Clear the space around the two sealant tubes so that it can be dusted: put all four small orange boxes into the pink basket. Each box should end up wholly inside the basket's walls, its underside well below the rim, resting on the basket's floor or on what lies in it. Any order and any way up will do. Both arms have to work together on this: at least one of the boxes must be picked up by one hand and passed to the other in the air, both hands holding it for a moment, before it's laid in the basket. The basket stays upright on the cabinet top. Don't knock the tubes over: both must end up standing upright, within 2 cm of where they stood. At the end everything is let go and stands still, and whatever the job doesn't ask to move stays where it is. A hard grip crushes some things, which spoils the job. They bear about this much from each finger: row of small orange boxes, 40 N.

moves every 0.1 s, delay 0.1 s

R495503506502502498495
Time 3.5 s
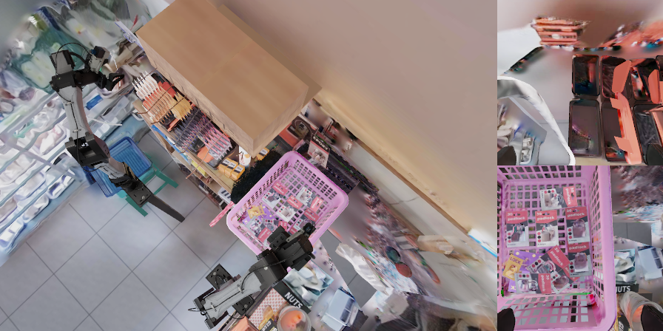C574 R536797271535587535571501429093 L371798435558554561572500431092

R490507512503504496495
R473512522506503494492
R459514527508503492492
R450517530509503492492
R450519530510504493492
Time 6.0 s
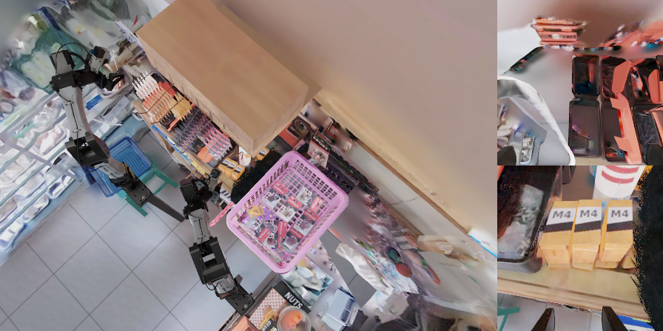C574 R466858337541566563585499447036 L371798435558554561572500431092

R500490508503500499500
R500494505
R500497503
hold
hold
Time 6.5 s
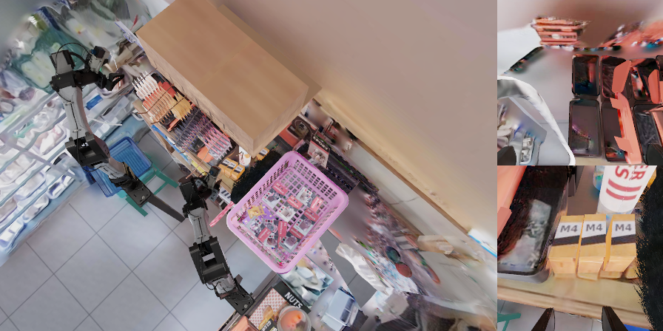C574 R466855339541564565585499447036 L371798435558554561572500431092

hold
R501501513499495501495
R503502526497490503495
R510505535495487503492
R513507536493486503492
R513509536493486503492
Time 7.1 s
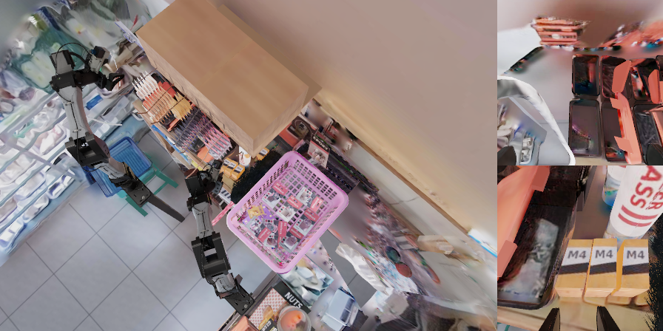C574 R470855348537564567587500451026 L371798435558554561572500431092

R512508537493486503492
R511508532495489503492
R510509526497492503492
R510513519498495502493
R512515516498497502495
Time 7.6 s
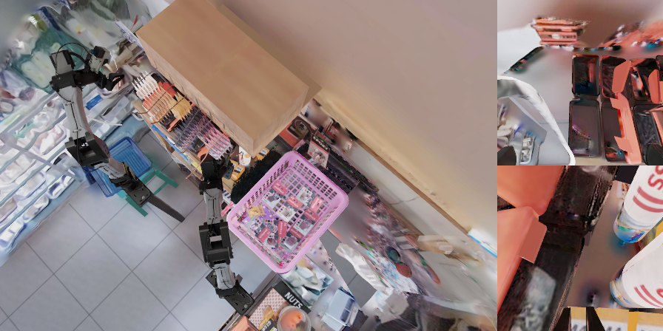C574 R478856362531567567591499459011 L371798435558554561572500431092

R507512509498498502495
R502506505498498502495
R497501502499498502500
R496501501500498503500
R496503499499498503500
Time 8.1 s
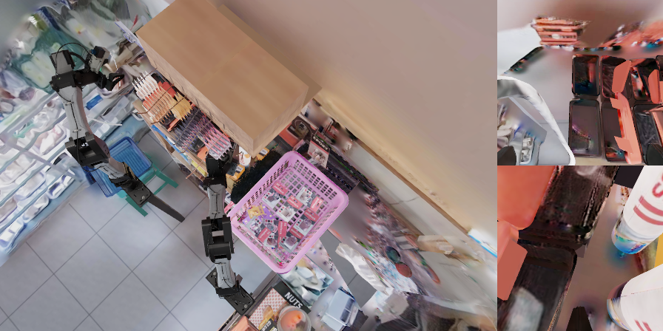C574 R481859366531568567591498459000 L371798435558554561572500431092

R496504499499498502500
R497504499499498502500
R498503499
R500503498
R501503498
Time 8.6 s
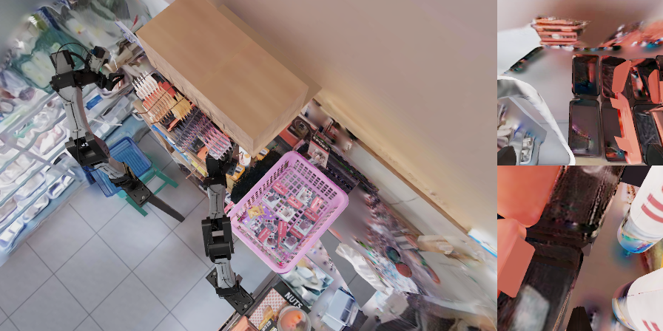C574 R480859366529568567592500461000 L371798435558554561572500431092

R501502498
R502502498
R501502498
R501505499
R501508500500500500500
R501512500
R502517498499501500500
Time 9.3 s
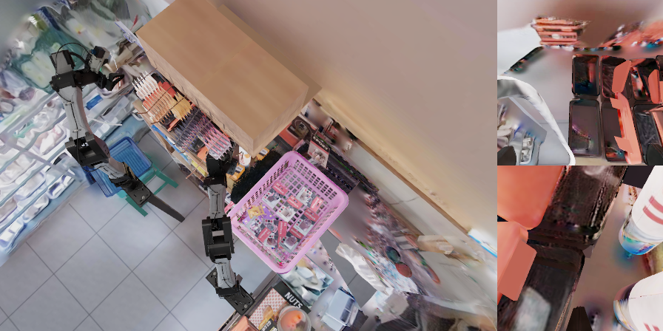C574 R480859367528568568592501461000 L371798435558554561572500431092

R501518493
R499514491498502499500
R497510488
R494509484
R494508480498502499500 L497510492498496502495
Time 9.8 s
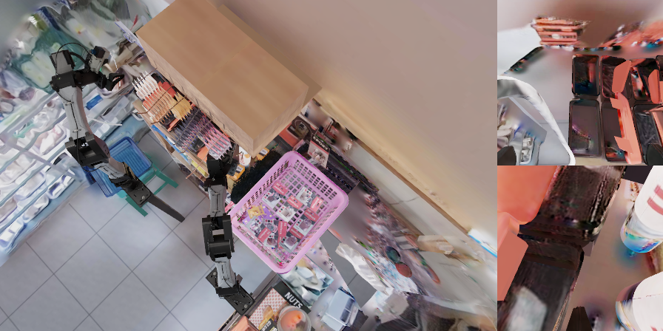C574 R480862366528567569592502461000 L371798435558554561572500431092

R491507477497502499500 L493519484496492504495
R489508476497502500500 L492534465492486506492
R487508476497501500500 L493538451490483507492
R486508476497501500500 L492545439488480507492
R485508476497500500500 L490550437487479508492
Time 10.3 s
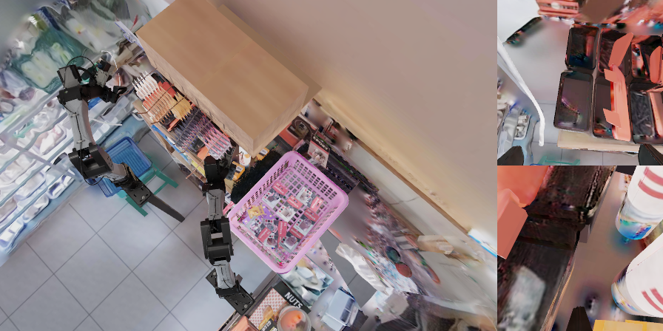C574 R479862362530566569591501459000 L370811423549563561580497440080

R485508476497500500500 L489557435484477508492
R485508476497500501500 L489559435483475508492
R485507477497500501500 L497555436483475508492
R484507477497499500500 L505551437484475508492
R488504483499499499500 L517542446489489508492
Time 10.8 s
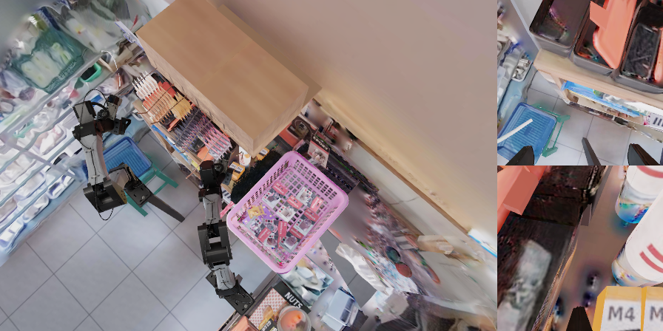C574 R476862356531566569591500459000 L371834394526579556593495463066

R492500490502499498500 L524537453492500507492
R497495495504499497500 L527527465496508506493
R499490497506499496500 L529521473499510505500
R501484495506499495500 L527514481500508504500
R502479492505500495500 L526511485500506504500
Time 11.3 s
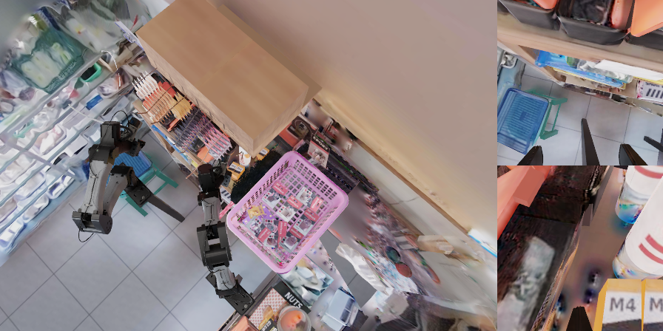C574 R475862356532561572591501459000 L385845377527583548587500451055

R496471483503499496500 L526509488500504503500
R489464477502498497500 L527508489501504502500
R480449468505488493540 L531509486501505502500
R476438464510479489540 L536511484500507503500
R478434454511469484540 L540511482501506503500
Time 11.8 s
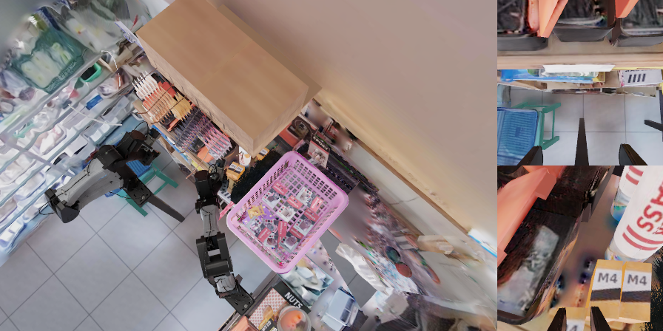C574 R472853347529559575594496466029 L402848368537584539572501431055

R479436448511461480540 L542511482502504502500
R496448448509462481531 L543509481505495497500
R512458451509466483512 L543506482508487491500
R534471459508472487500 L546506477510482487500
R543480464508475489500 L549507473512479485500
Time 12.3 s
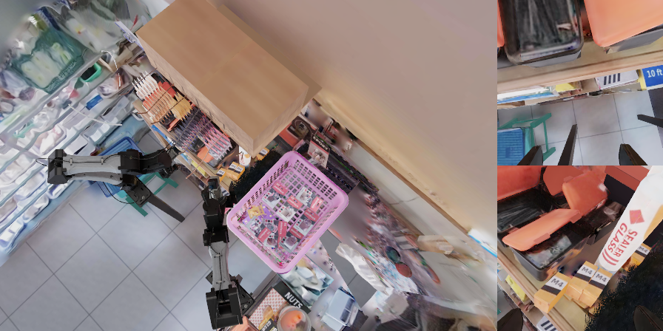C574 R475831327508543590598480501081 L424852355545582535562500421055

R543485469507476491500 L551507470513479485500
R538487470507476492500 L556500469513480482500
R536486471508477493500 L557491471513482480500
R537484472509478493500 L551491474513484482500
R533486477507484493500 L539491482513484482500
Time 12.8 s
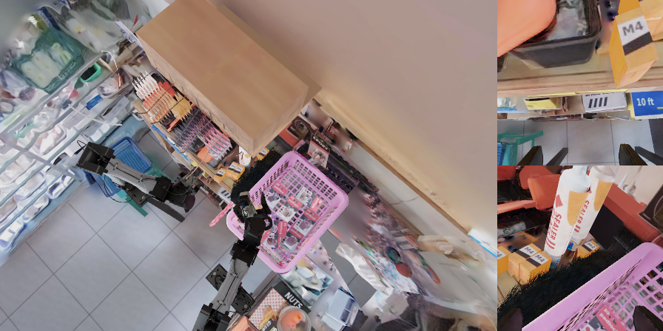C574 R505826314501537593595470511081 L445860337546572552572505431055

R530484485506490494500 L529491486513485481500
R514481495506492495500 L522495499512486483500
R502482500505493496500 L520501509511487486500
R494486502504494497500 L514498512509491490500
R496488502503496498500 L511493508506495492500
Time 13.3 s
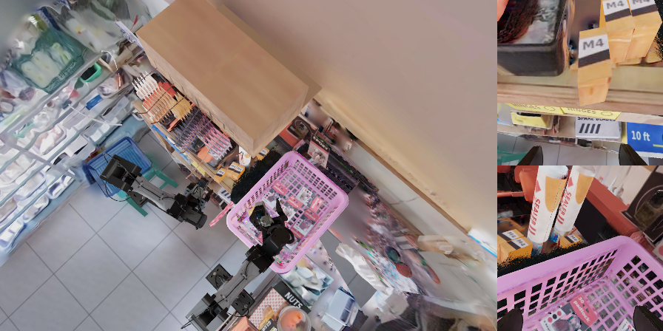C574 R516825308496533594592466516081 L454864332545559567581504442055

R497488502502497499500 L508488506504497493500
R498488502502498499500 L507489504504497494500
R499490502502498499500 L507490504503498495500
R499494501 L507490503503498495500
R499497500 L505493503503498497500
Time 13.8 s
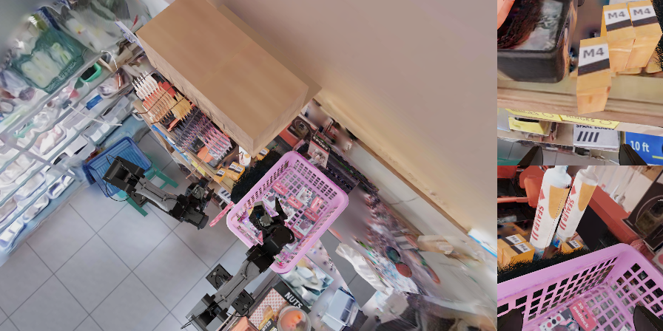C574 R515823309493532595592464518081 L456863333546556569583502444055

L503495502502499498500
L501499502
hold
L499502500
L499502500
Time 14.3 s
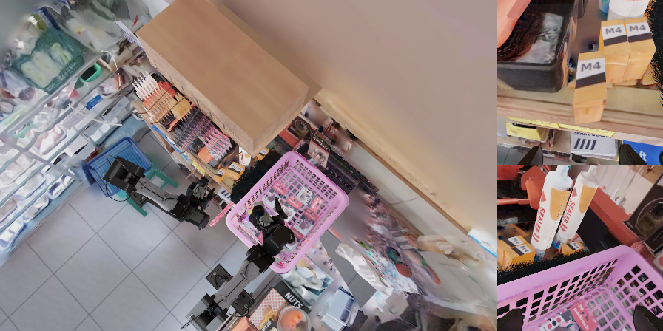C574 R515822309493531595591464519081 L457862334547553571584500445055

hold
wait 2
L505506502499501500500
L511510503
L512515507
L509517509500502504500
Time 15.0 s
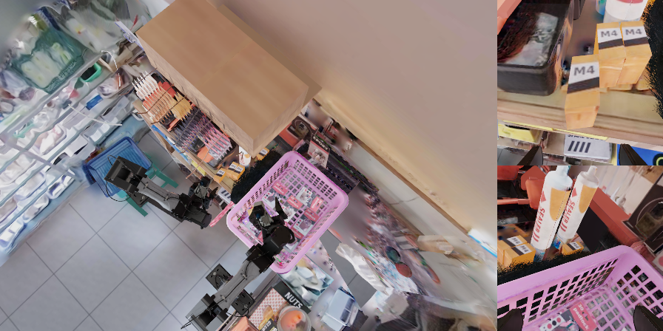C574 R515822309493531595591464519081 L460863335548552571584496446055

L508514510500503504500
L505512510501503505500
L501512510501503507500
L499513510501503507500
L500511509500503506500
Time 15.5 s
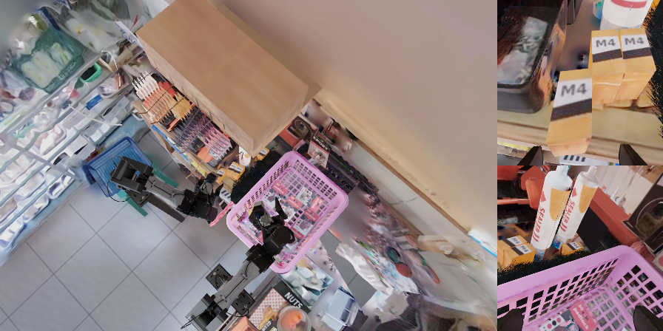C574 R515822309493531595591464519081 L465865339548551571584495446055

L500510509500503506500
L501509509500503506500
L500509509500503506500
L497509507501502505500
L495508504501502505500
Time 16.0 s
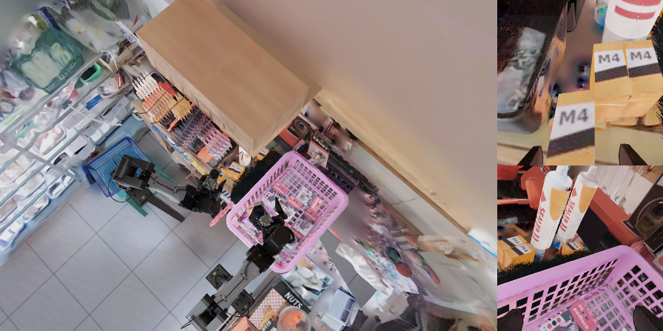C574 R515822309493531595591464519081 L468866343548551571584497446055

L494509501500502505500
L494508500500502504500
L494508500500502504495
L494508500500502504495
L494508500500501504492
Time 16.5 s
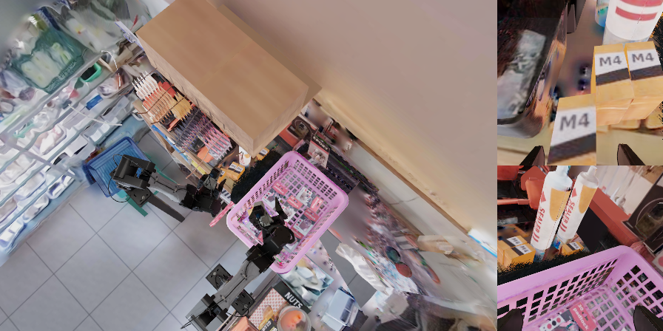C574 R515822309493531595591464519081 L468866344547551572584498446051

L495507500499501503492
L497504499499501502492
L498503499500501501492
L500500500500500500492
L500500500500500500492
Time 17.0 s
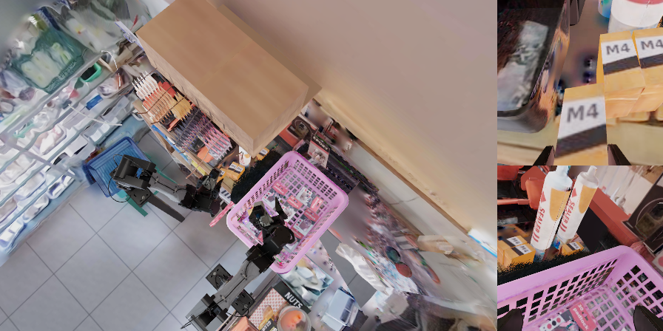C574 R515822309493531595591464519081 L466868344546553571584501445037

L501499500500500499492
L501499500500500499492
L500499500500500499492
L500499500500500500492
L500499500500500500492
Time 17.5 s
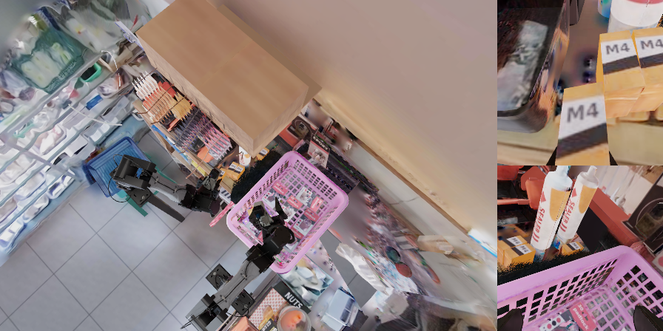C574 R515822309493531595591464519081 L466868344546553571583500445023

L500499500500500500492
L500499500500500500492
L500499500500500500495
L492489496501499501506
L484479492502498502500
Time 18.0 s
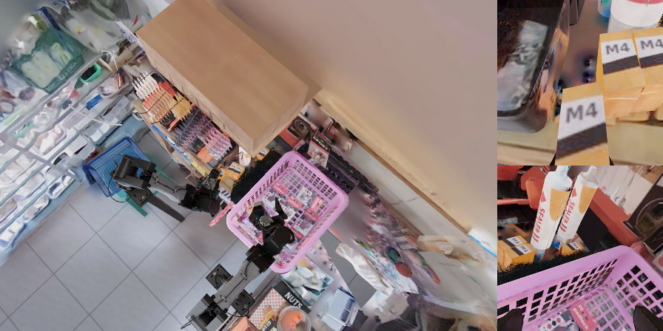C574 R515822309493531595591464519081 L466868344546553571584501445021

L484464484
L492451474499498492500
L502442474499500488500
L514438472499502484500
L522442477504510486500
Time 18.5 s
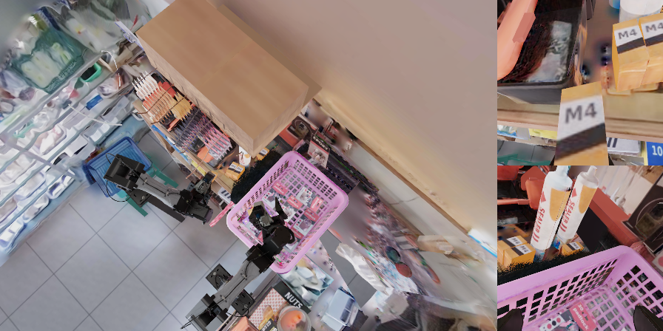C574 R515822309493531595591464519081 L457859338541555572582513444021

L525449484510517490500
L522457490514522497500
L513465495519524505500
L509470496521524508500
L509470497522524509500
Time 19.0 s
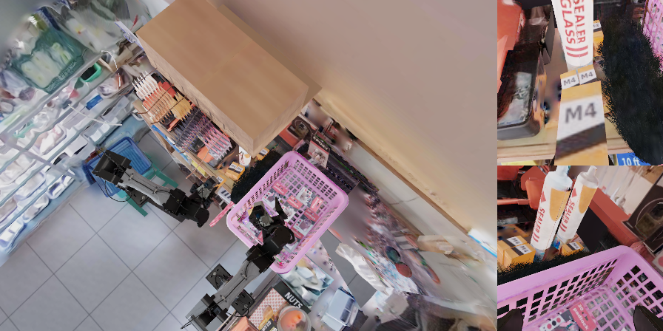C574 R515822309493531595591464519081 L467844331563544564568507427021

L510470496523524509500
L512471494523526509500
L514471494524527509500
L515471492525529509500
R489496498503490490500 L515472488526530507500
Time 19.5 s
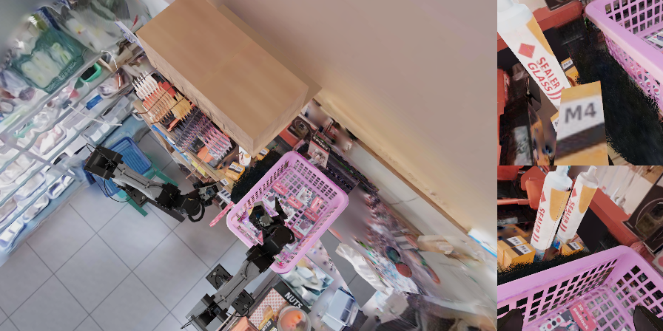C574 R515822309493531595591464519081 L472834329579533552543530415021

R477493495507479479500 L514473485527531504500
R470489494510473472500 L513476483530533502500
R468486494512470469500 L512478481533535501500
R469486495514470468500 L511480479535536501500
R469487496516471468500 L511480476535537500500
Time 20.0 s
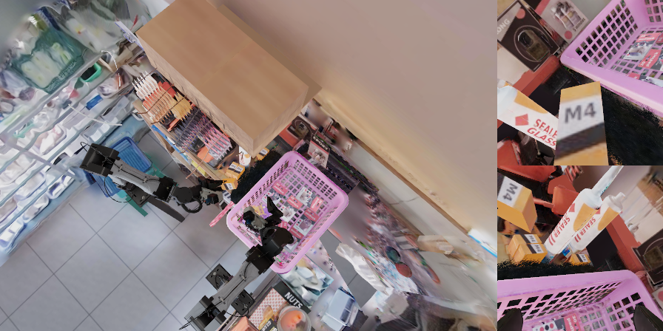C574 R508820307479529593574442535081 L478827327593521530512559420021

R469490496517471469500 L510480474534538499500
R468493496517472470500 L509480472533538497500
R471493499515474472500 L510477478529534496500
R473495502513476475500 L510474484526529495500
R482497504510483483500 L508474487517520494500
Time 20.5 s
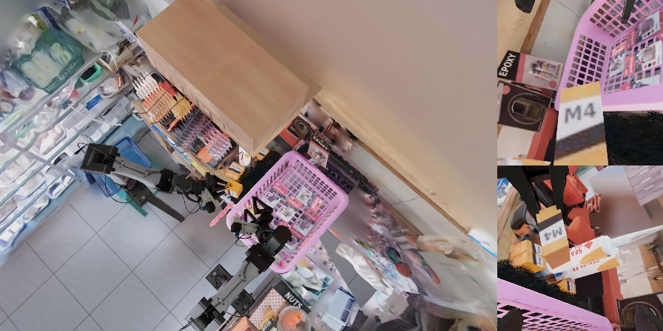C574 R499817306461526588535416541081 L483825323598520500483585451021

R488500503507489490500 L506471486509514493500
R491503501503493497500 L505473487503509493500
R492503501502495500500 L504474491501506493500
R493503501501495501500 L504474493499504494500
R493504501500496502500 L504474494499504494500
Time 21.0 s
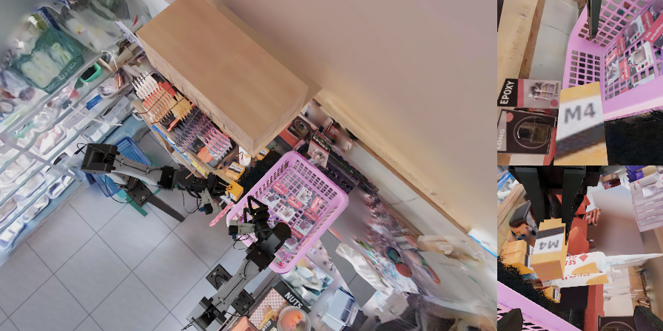C574 R497815306456526586519409537081 L483825321597520489478591464021

R495504501499497502500 L503478496498503495500
R496503500 L501485498499502496500
R498502500 L500492499
R499502500 L500496500
R500502500 L500497500
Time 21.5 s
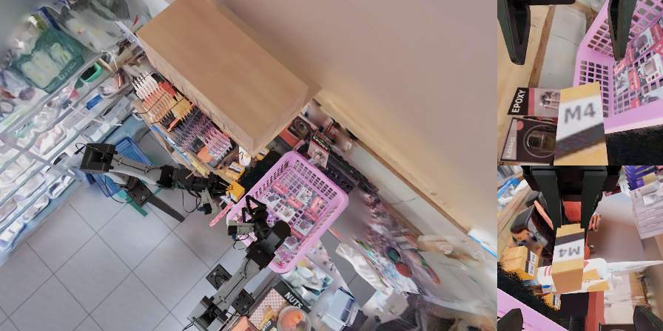C574 R496816307454525585519409537081 L484820319598516486480591464021

R500502500 L500497501
L500498501
hold
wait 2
R498504509500502500500
R496507519500504499500
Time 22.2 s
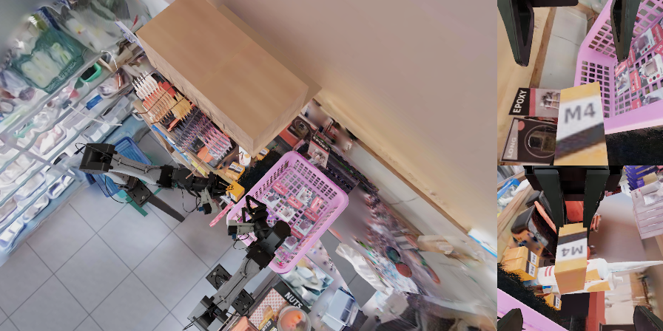C574 R496815307453524585518409536081 L484819319598515486481591464021

R493513522498505502500
R493519521494506505500
R493519519493505505500
R493517519494505504500
R496515511495504503500
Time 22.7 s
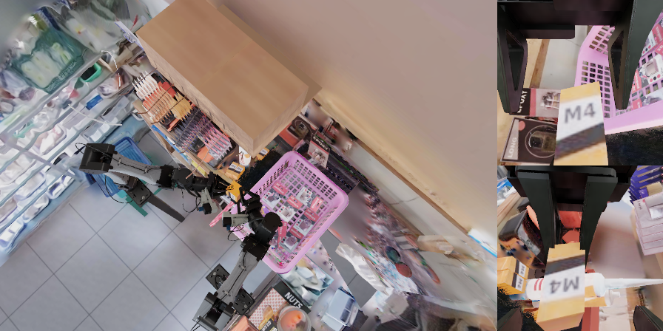C574 R490817316452523584516407534081 L484819319598515486481591464021

R499513503495503503500
R503510500496503502495
R503508500497503502495
R503508500497503502492
R503508499497503502492
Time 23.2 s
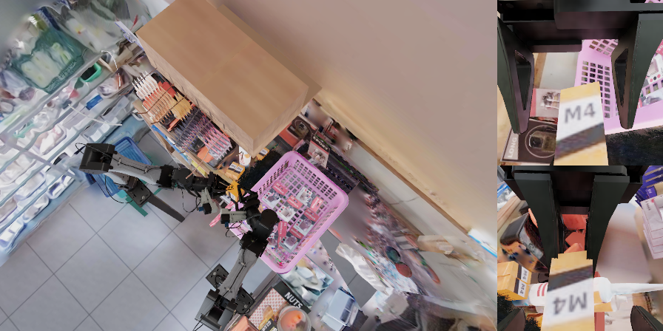C574 R489819318451524584517408536076 L484819319598515486481591464021

R503507499498503501492
R503506500498503501492
R503503500499502500492
R502500501500501500492
R501500500500501500492
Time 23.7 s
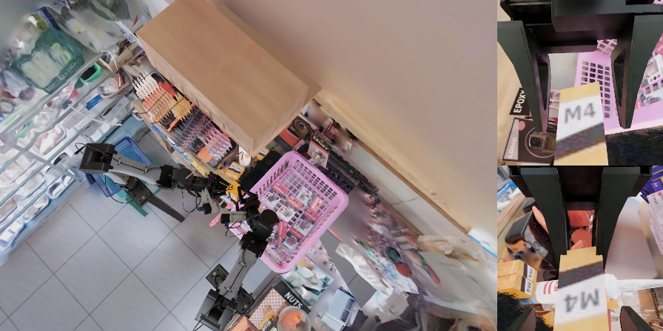C574 R489820317453525584519410538060 L484819319598515486481591464021

R501500500500500500492
R500500500500500500492
R500499500501500500492
R500499500501500500492
R500500500500500500492
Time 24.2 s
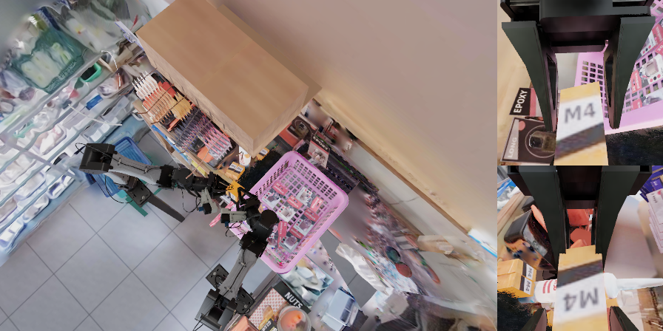C574 R489820318453525585519409537045 L484819319598515486481591464021

R500500500500500500492
R500500500500500500492
R500500500500500500492
R500500500500500500492
R500500500500500500492
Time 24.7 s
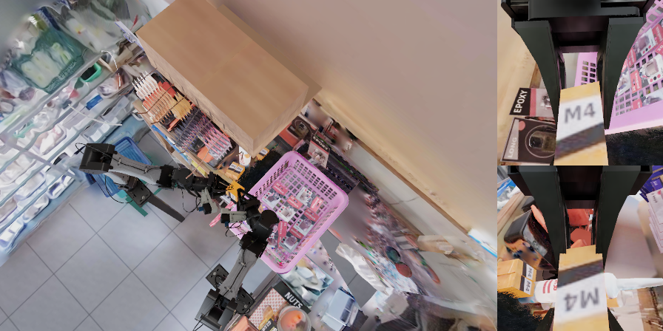C574 R489820318453525585520409537030 L484819319598515486481591464021

R500500500500500500492
R500500500500500500492
R500500500500500500492
R500500500500500500492
R500500500500500500492
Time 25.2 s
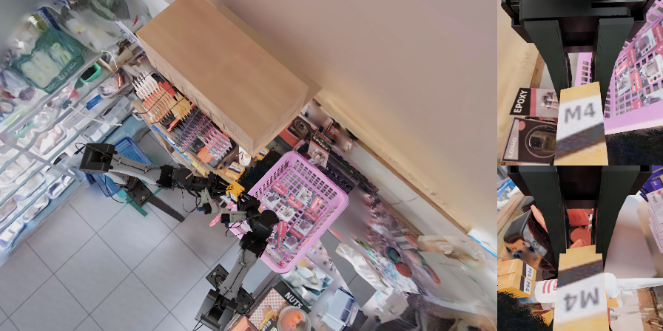C574 R489820318453525585520409537020 L484819319598515486481591464021

R500500500500500500495
R500500500500500500506 L500500500500500500524
L500500500500500500524
L487502503499498502512
L474505506498497504500
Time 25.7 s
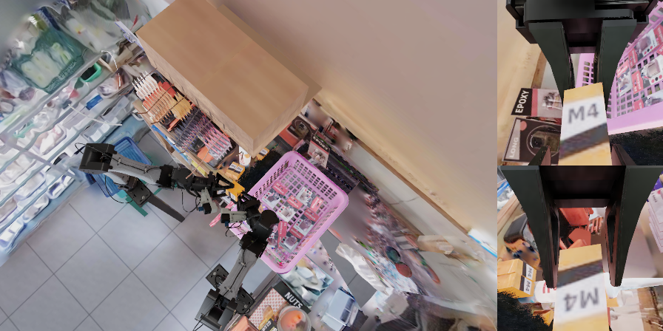C574 R489820318453525585520409537020 L484818319598514486482591464043

R510497493498509507500 L462519510490494510500
R520495486495518514500 L457535513483490516500
R534497485494527520500 L458552513475487523500
R545495489495532523500 L460565512469486527500
R552504493493534527500 L459566512466485529500
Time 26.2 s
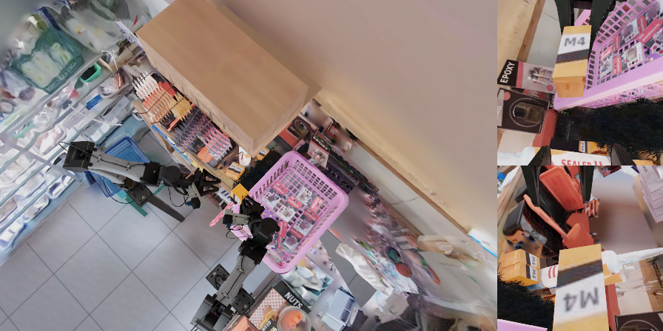C574 R495821314466523591537414536020 L470823324596527492473581448043

R554511494492534529500 L457562514465483529500
R555512495493535529500 L449552518469481525500
R556514496493535529500 L441546520472480523500
R555519495492535529500 L432538519475482521500
R555522494492536528500 L430530518477483519500
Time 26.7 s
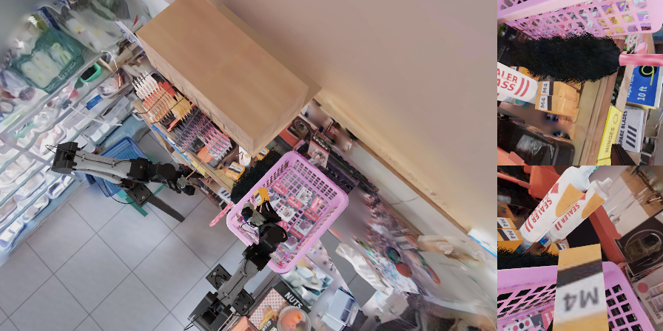C574 R515827311498528596575437519020 L449840333582557499468546417043

R554520493494536527500 L432523515478486516500
R555518493496536525500 L435521513479488515500
R556520493498537524500 L442519510480490513500
R557520493499537523500 L449514507481493511500
R556523492500538522500 L461508504485496507500
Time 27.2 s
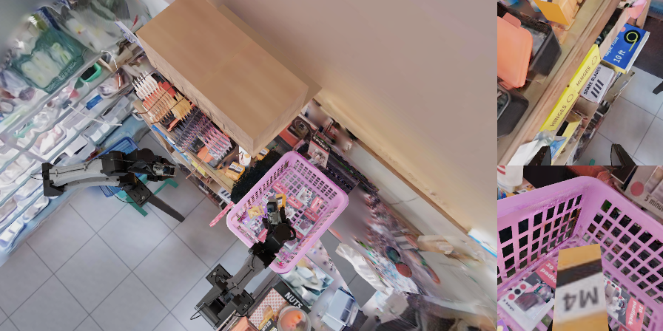C574 R532842308526545586594469488020 L420846345568573505488518402043

R555524492500538521500 L471500502489500503500
R553525492501537521500 L477497502492503501500
R553525494501536519500 L478498503493504501500
R545519497503529514500 L480500508494502502500
R536514501503522509500 L482502512495499503500
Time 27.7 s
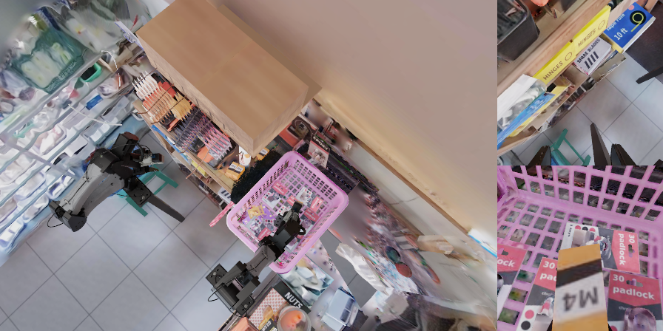C574 R547859304543562566586495449020 L403848352559581507507504400043

R524512503503513504500 L491501507498503500500
R517510505503506500500 L499500499498506499500
R512504504502503499500 L503500493498508498500
R508502501 L504500492496506498500
R507501500 L504501492495505498500
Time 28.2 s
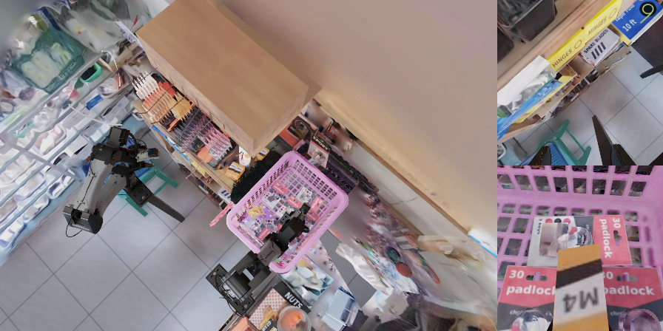C574 R553866304547564561579501439020 L399848356556582510509505401043

R507501500 L504501493495503498500
R507501500 L503501495496502498500
R507501500 L502501496497501499500
R506500500 L501501497
R504498501 L500501499
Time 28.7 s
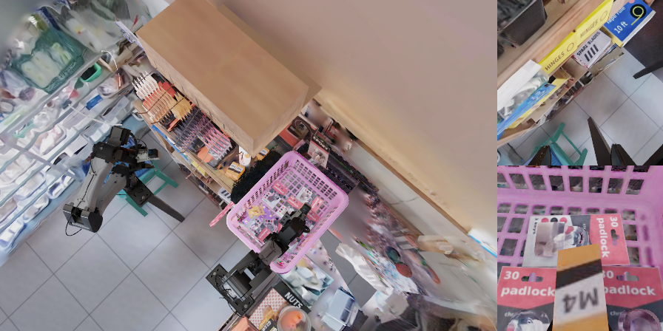C574 R553867304547564561578502438020 L400848355557582505506501400043

R503498501
R502498501
R502498500
R502498500
R501498500
R501499500
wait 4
R501499500501500499526
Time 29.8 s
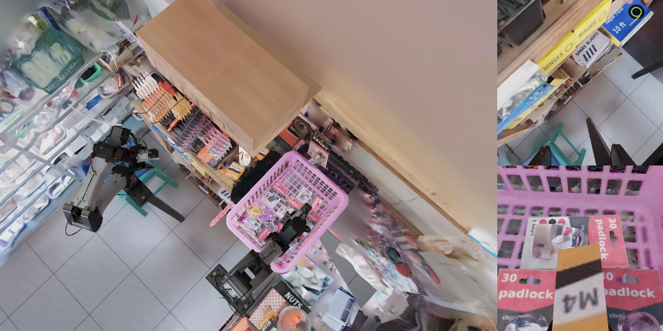C574 R554867304547564560578501438020 L400848355558582504506501400043

R501498501501500499526
R494490496499499501514
R487482491498498503500
R486463489
R490443490504499497500
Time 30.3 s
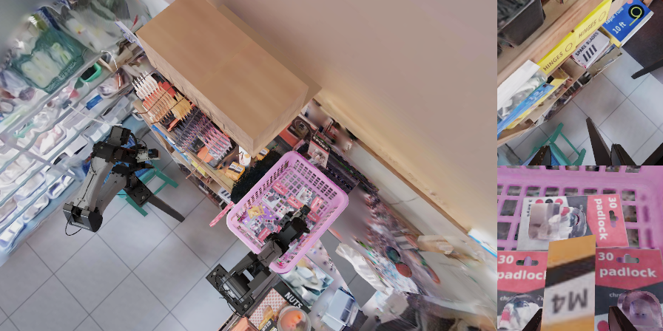C574 R551867301544570556577502437045 L400848355558582504506501400043

R493437492505500496500
R495436494505502495500
R491442511506503494500
R485448526507503493500
R472455544506502495500
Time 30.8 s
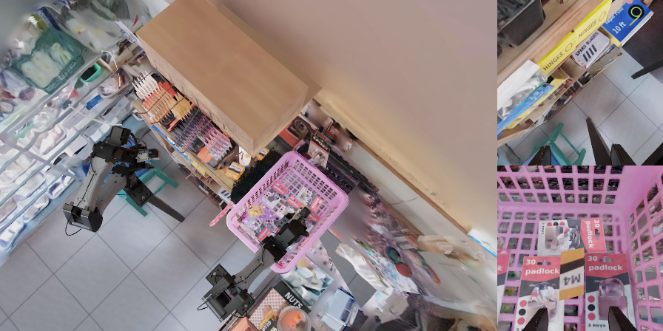C574 R548847298548568556576501435045 L400848355558582504506501400043

R464459552506502496500
R458459554507503496500
R454465552507504497500
R445478541505504499522
R438485532505503499522
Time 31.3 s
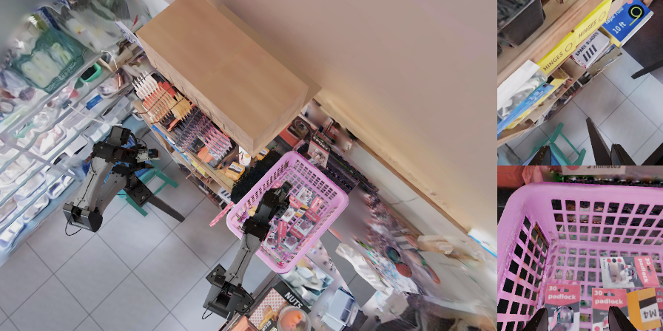C574 R530832321549561562578500438051 L400848355558582504506501400043

R432491517505503499510
R429495508504502499500
R428500500504502500500
R428501496505502500500
R430507496506502500500
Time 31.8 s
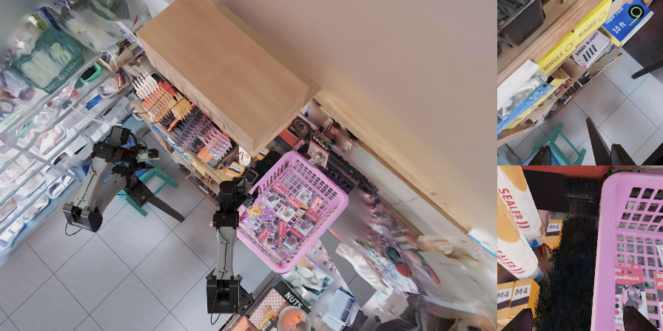C574 R498831330546559566582501442067 L400848355557582504506501400043

R431513498507501501500
R448535504504502501500
R462552509501504501500
R481569510496503500500
R490576509493501499500
